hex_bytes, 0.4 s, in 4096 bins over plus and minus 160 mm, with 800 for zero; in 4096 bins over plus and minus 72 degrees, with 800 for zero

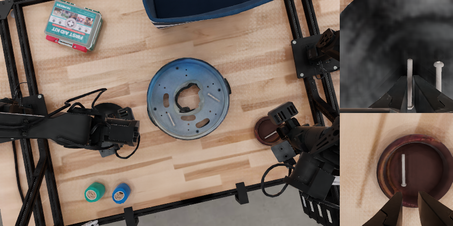R 317 610 -37, 1 100 -1, -50 1 87, 12. L -185 682 -11, 3 100 0, -95 3 -32, 3. Camera 701, 0 100 4, 100 0 0

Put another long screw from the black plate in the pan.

80380680F8008017FFDDC8097F87E88068047FBFFF
